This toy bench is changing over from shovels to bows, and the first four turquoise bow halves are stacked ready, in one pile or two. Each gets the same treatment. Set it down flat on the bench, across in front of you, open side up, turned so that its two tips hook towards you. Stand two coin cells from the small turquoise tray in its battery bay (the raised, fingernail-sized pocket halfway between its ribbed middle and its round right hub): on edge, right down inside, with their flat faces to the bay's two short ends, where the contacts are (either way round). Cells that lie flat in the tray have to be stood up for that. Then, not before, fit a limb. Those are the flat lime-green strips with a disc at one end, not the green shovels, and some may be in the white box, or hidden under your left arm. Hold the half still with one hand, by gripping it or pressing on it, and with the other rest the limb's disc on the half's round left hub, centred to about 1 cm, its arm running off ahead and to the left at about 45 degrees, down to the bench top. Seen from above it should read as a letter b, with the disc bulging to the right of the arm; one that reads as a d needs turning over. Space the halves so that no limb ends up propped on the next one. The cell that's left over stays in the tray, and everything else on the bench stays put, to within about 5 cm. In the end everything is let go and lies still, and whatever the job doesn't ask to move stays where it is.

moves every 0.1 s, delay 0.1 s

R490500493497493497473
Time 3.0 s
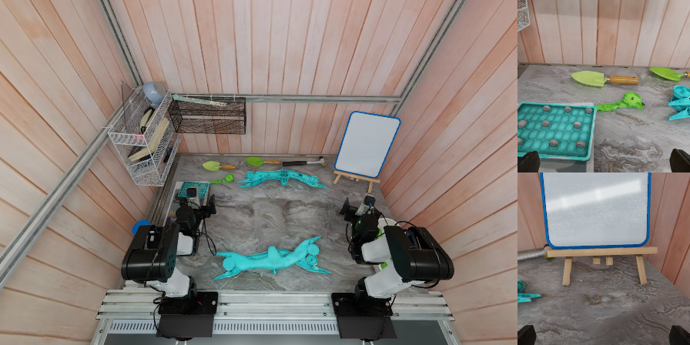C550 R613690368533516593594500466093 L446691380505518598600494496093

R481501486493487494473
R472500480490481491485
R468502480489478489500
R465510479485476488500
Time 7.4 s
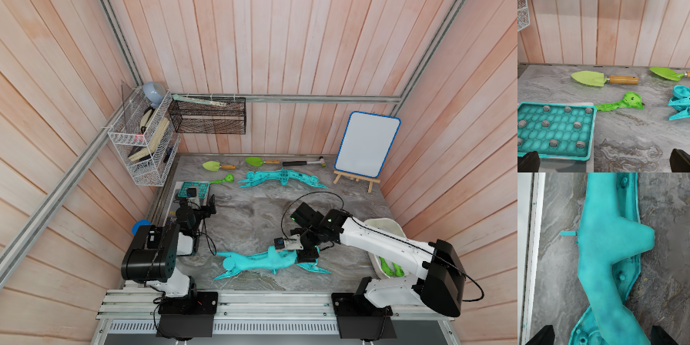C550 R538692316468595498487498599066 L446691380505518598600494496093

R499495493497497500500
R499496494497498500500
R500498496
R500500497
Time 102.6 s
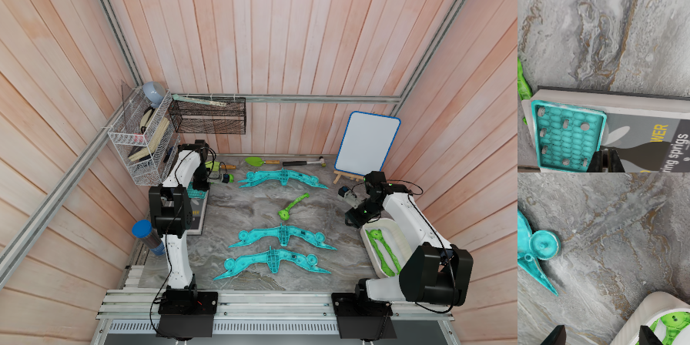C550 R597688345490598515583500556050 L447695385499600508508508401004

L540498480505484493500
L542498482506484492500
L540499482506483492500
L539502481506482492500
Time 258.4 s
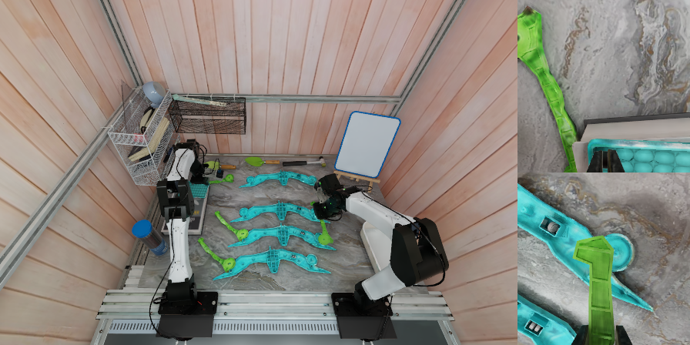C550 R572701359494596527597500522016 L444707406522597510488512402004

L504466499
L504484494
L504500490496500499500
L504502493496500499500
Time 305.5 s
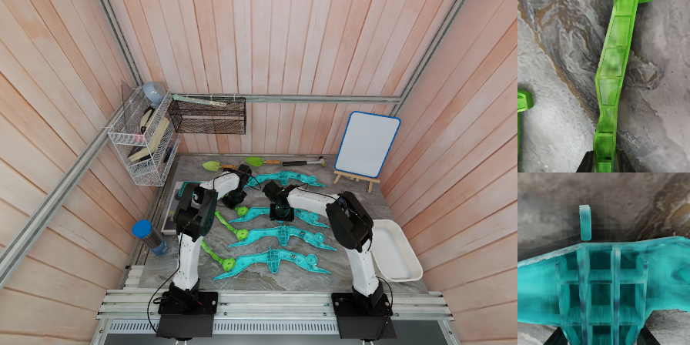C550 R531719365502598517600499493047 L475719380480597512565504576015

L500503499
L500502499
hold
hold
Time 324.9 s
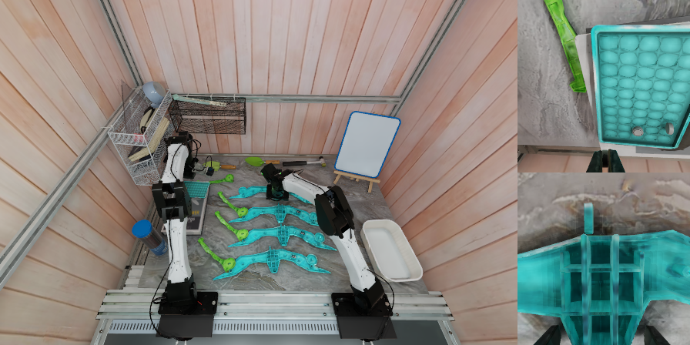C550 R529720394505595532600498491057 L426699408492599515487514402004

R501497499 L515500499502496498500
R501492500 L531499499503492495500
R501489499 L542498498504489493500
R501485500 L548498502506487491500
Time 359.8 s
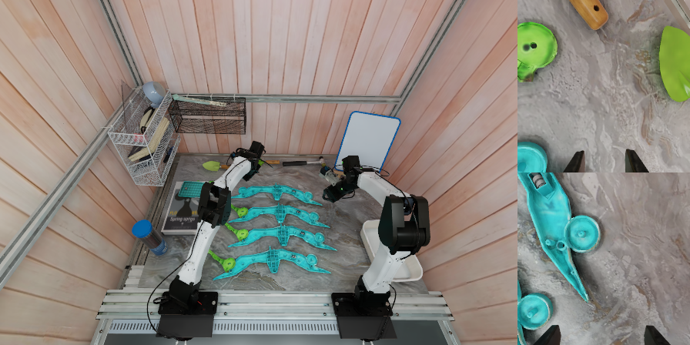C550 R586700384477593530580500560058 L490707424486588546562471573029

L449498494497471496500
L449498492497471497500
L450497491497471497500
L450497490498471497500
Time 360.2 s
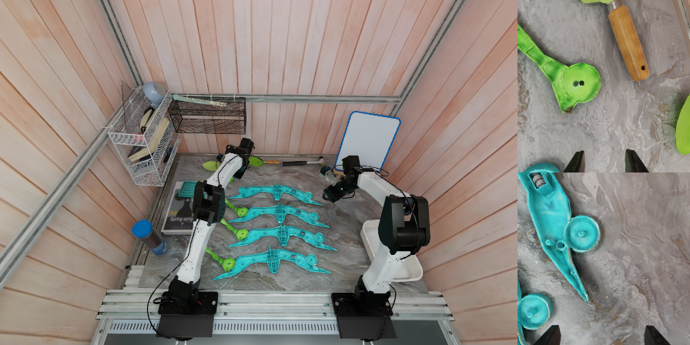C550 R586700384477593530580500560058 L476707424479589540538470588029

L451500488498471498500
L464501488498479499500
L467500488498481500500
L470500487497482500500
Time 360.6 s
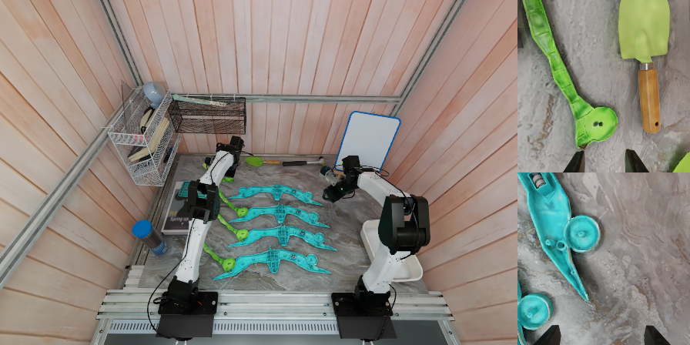C550 R586700384477593530580500560058 L464707424473590535515468594029

L469499487497482500500
L474498489498486500500
L475500489497488501500
L479500489497490501500
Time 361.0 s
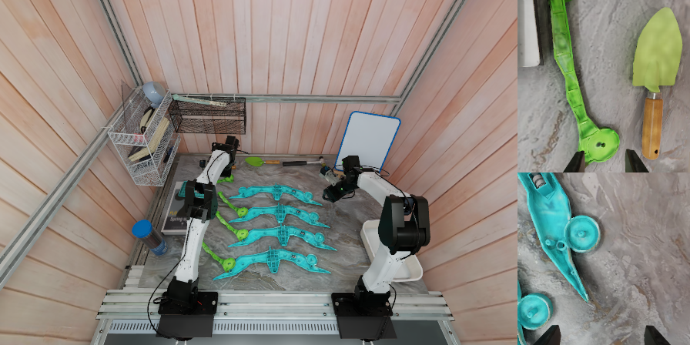C550 R586700384477593530580500560058 L458707424470590532501467594029

L481501489497490501500
L481501489497491501500
L481501489497491501500
L481502488496492501500
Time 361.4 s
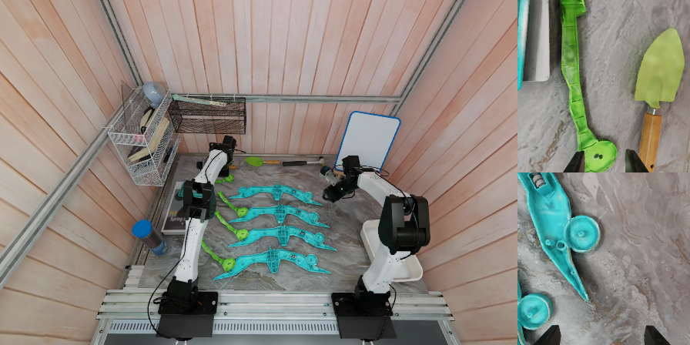C550 R586700384477593530580500560058 L455707423469590531494466594029

L481502488496492501500
L483502488495493501500
L486502488495495502500
L489501489495497502500
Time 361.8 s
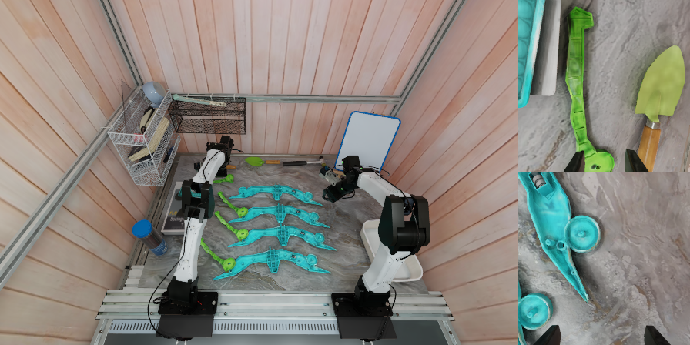C550 R586700384477593530580500560058 L452707423468590529488466593029

L491500491496498502500
L492500491496498502500
L492500491496498502500
L492500491496499502500
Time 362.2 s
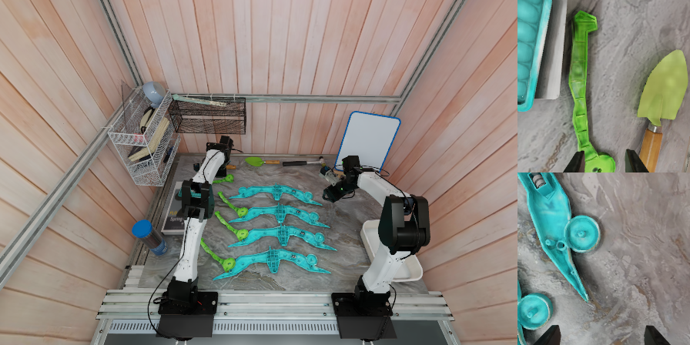C550 R586700384477593530580500560058 L451707422467590528487467593029

L493500493497499501500
L494499495
L496499497
L499499498
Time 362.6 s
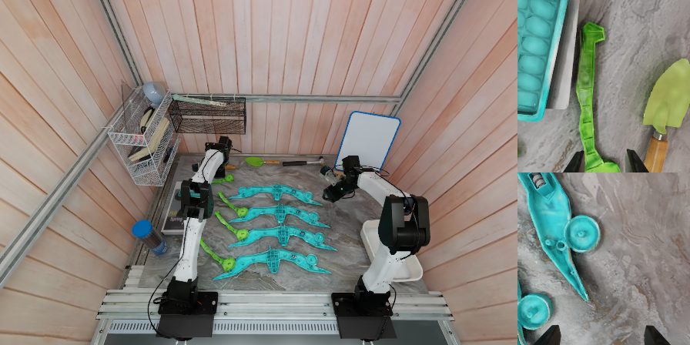C550 R586700384477593530580500560058 L449708420466591525486469594029

hold
L502499500
L502498500
L501498501
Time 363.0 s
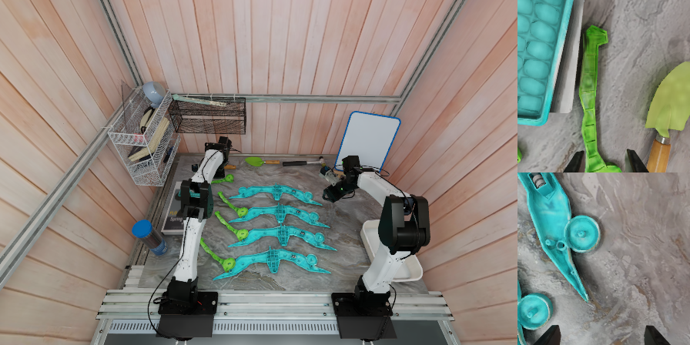C550 R586700384477593530580500560058 L449708420465591524486469594029

L501498501
L502498501
L501498501
L501498501
L501498501
R485502502500505500500 L504509501500499500500
R471504504499511500500 L506521502499498500500
R464505505499513500500 L506527502
R461506506499517500500 L504534502497498500500
R464508509499520499500 L504540501495499500500
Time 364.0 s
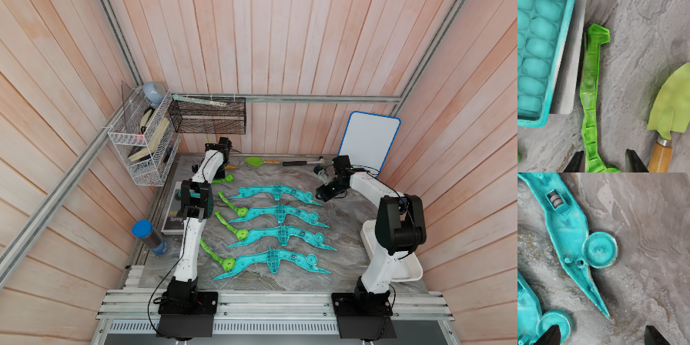C550 R575701385479593530584502554058 L449711420465591524484469594029

R469507511500521499500 L504538501495499500500
R466504513501521499500 L504528502497499500500
R465501515502522499500 L504516504
R468500516503521499500 L504509504
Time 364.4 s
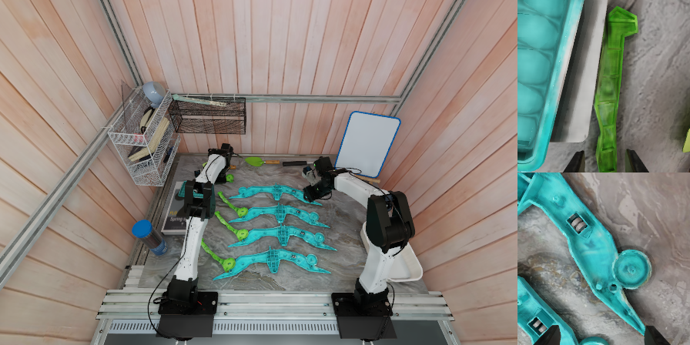C550 R563703386485594531592502540058 L449720419464592518484475595029

R466501515502522499500 L503507504
R465503513501523499500 L503508503
R469503512501521499500 L503509502
R467504509501521498500 L503509502
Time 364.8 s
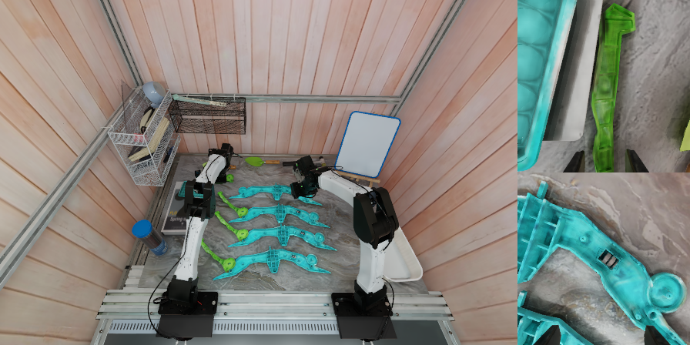C550 R549704390490594534597502524058 L450720420465592519483474595029

R470504507500521498500 L503508502
R472504508500521498500 L503508501
R484503504500516498500 L502506501
R489504502500514497500 L501502501
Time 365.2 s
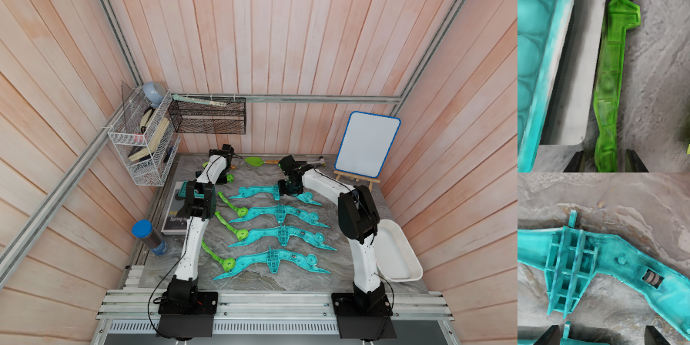C550 R537705393494594535600503509058 L450722420465592519483474595029

R492503502500513496500
R489503505500512497500
R489503503500510497500
R492504501500508497500
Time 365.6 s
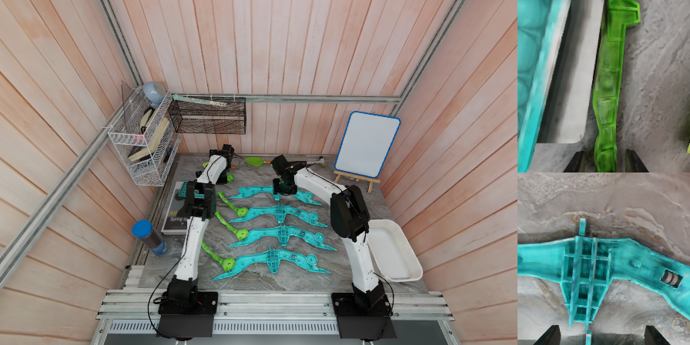C550 R533706394498594534600503499058 L450722420465592519483474595029

R495503501500507496500
R496503502500507496500
R495503502501506497500
R495503501501506497500
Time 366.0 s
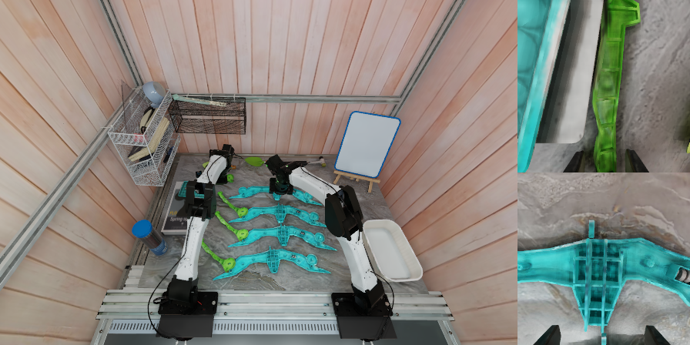C550 R531706394500594534600502494058 L450722420465592519483474595029

R497503501501505496500
R499502502501504496500
R501502501501503497500
R503502501501502497500
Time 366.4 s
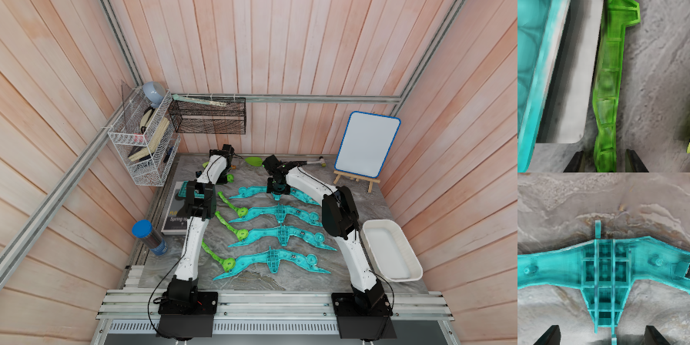C550 R529707394501594533600502491058 L450722420465592519483474595029

R503502501501501497500
R503501501501501497500
R503502501501501497500
R501501501
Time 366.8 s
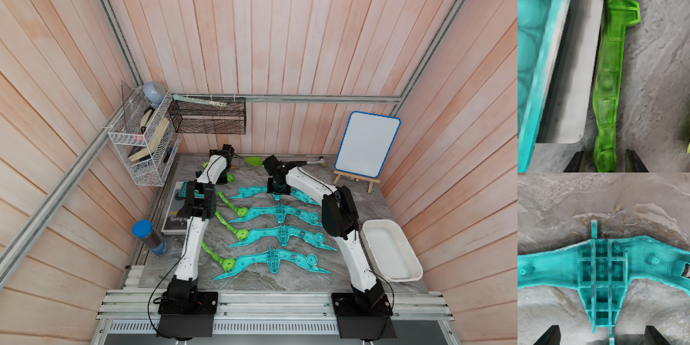C550 R529707394503594534599500490058 L450722420465592519483474595029

hold
hold
hold
hold
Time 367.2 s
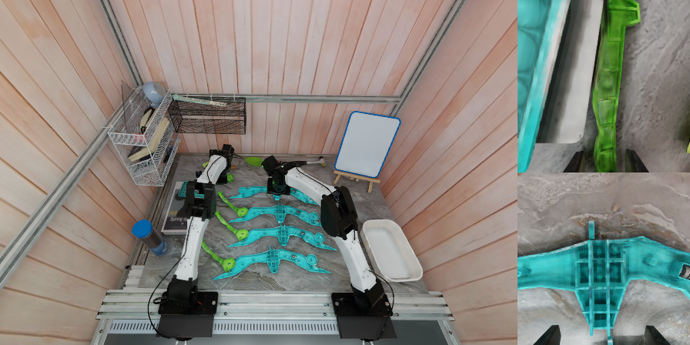C550 R529707394505594534599499489058 L450722420465592519483474595029

hold
L500501500500500500471
L500502500500500500471
L500501499500500500484
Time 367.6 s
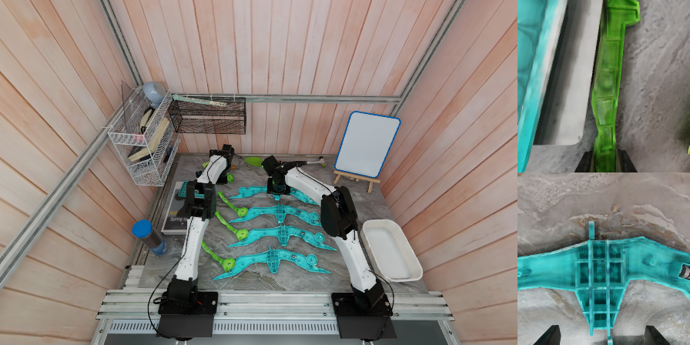C550 R529707394505594534599499489058 L450722420465592519483473595017

L500501499500500500484
L500501499499500500484
L500502498
hold
L500501498
hold
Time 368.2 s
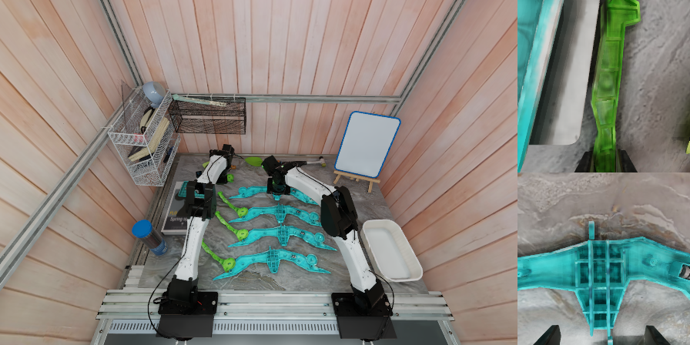C550 R529707394505594534599499489058 L450722421465591520483473595017

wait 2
L500501498
L500489499501500500490
L500477499503500500490
L500460499505500500490
L500444499507500500490
L506440496506508499490
L512439496505516497490
L517443496504523496490
L521451498504527496490
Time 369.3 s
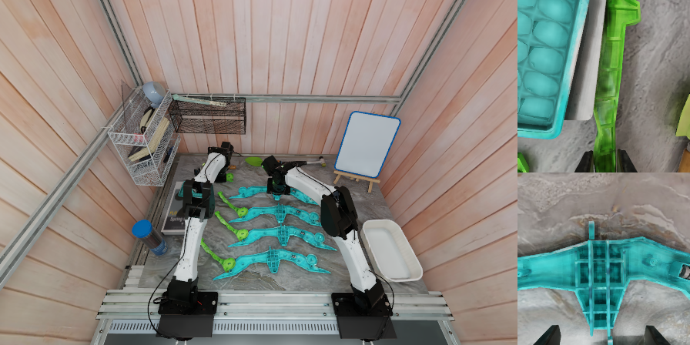C550 R529707394505594534599499489058 L452713417468592521491475597017

L522460498503528496490
L523464497503529496490
L523466497504530496490
L523467496505530496490
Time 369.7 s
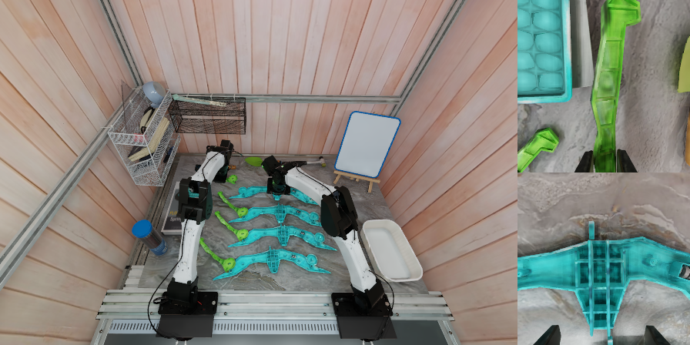C550 R529707394505594534599499489058 L457710413477595522515482597017

L523469496506531496490
L523472497508531496490
L522476497508529496490
L520477499509526496490
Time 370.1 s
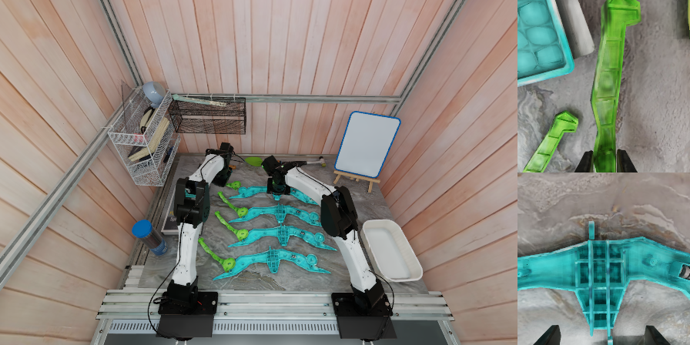C550 R529707394505594534599499489058 L462711407486597522540485591017

L518476502510523496490
L514474506511516497490
L513472507511514497490
L512472508511513497490
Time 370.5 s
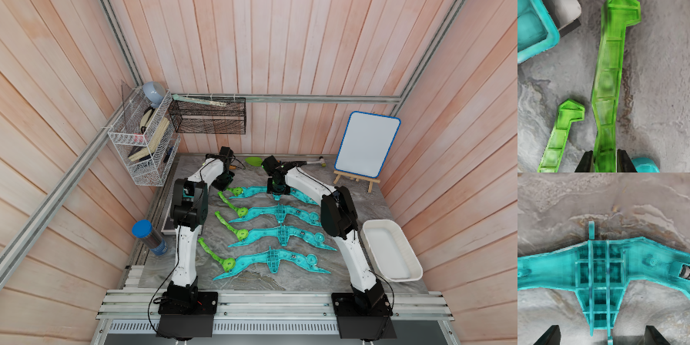C550 R529707394505594534599499489058 L465713405493597524553484583017

L512473505510513497490
L511474504510512498490
L511474504510512498490
L511473505510511498490
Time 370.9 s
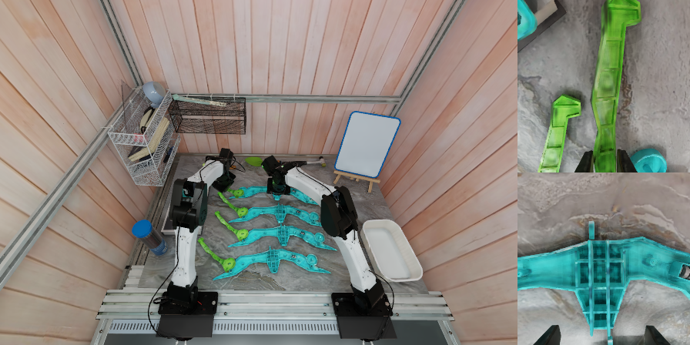C550 R529707394505594534599499489058 L467714403497597524561483577017

L509471507510508498490
L507470509510506498490
L506470509510504498490
L505470508510503498490
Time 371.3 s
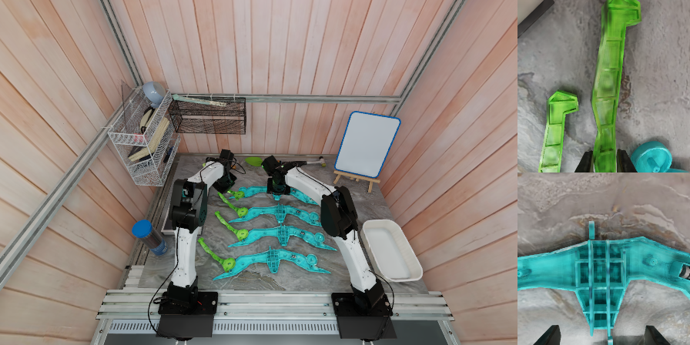C550 R529707394505594534599499489058 L468715402498597525565482574017

L505470508510503498490
L505470508510502498490
L504472509509502498490
L503481507506501499490
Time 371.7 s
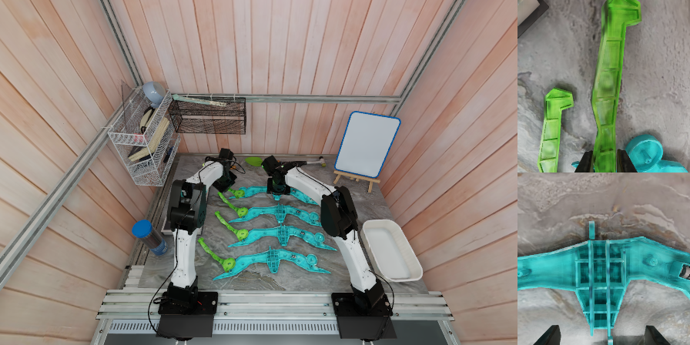C550 R529707394505594534599499489058 L469709404500595531566477572017

L501493503
hold
L500502500
L500502500
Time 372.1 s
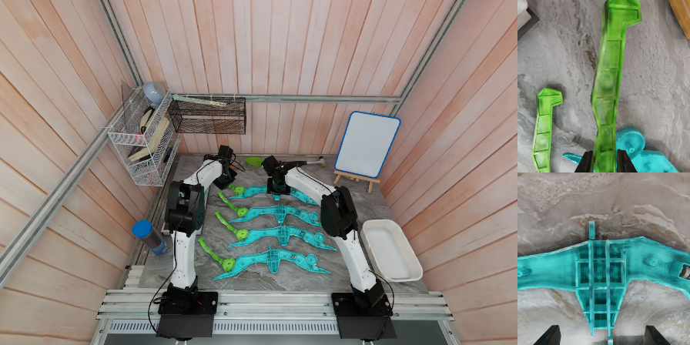C550 R529707394505594534599499489058 L469706405501594533566474571017

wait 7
R499511500500500500510 L501506508498500501490
R499520500500499500510 L502510514497501502490
R498527500500499500506 L502515517496501503490
R499528498 L500519509495501503490
R499525499 L498519505494501504490
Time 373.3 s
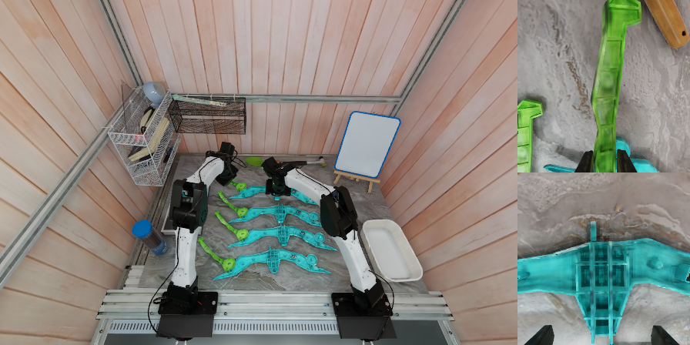C550 R529710395504594535599500489068 L471707410501594534566474570017

R499521499 L497515504495500504490
R499519499 L497512507496500504490
R500519498 L497513505496500504490
R501519497 L497514503495500504490
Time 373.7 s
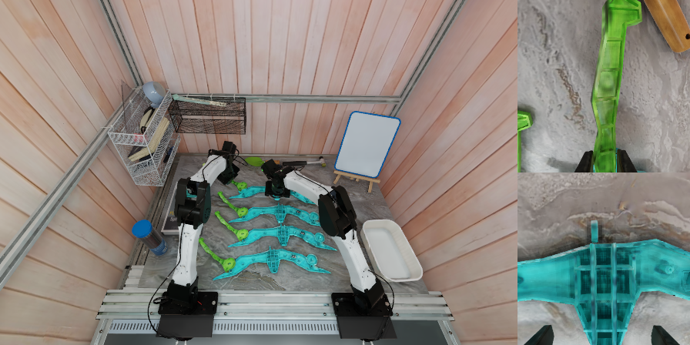C550 R528713395503593536599500489068 L472709414500595531567477570017

R502519496 L497515502495500504490
R502519496 L497514502495501504490
R501518496 L497513501496501504490
R501516496 L496511499496500503490
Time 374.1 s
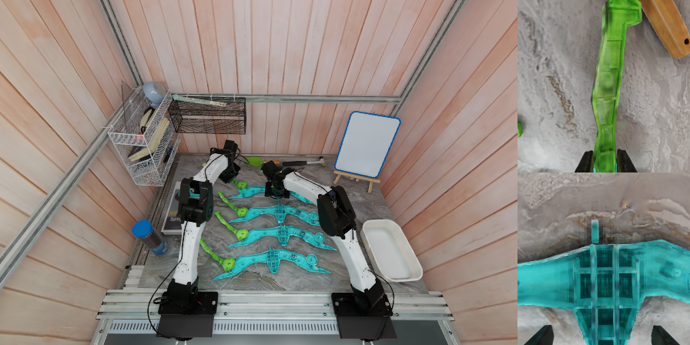C550 R528715396503593536599501489068 L472711416499595530568479570017

R502514496 L496511496497500503490
R502513496 L496510496497500503490
R502512495 L496510496497500503490
R502512495 L496510496497500503490
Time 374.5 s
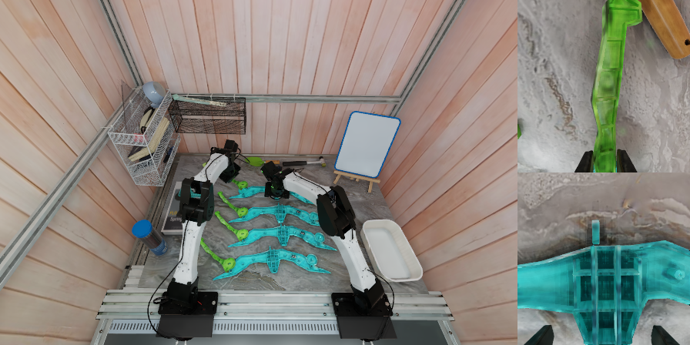C550 R528716396503593536599501489068 L472711416499596529568480570017

R502511496 L496510497497500503490
R501508497 L497508498
R500503499 L498506498
hold
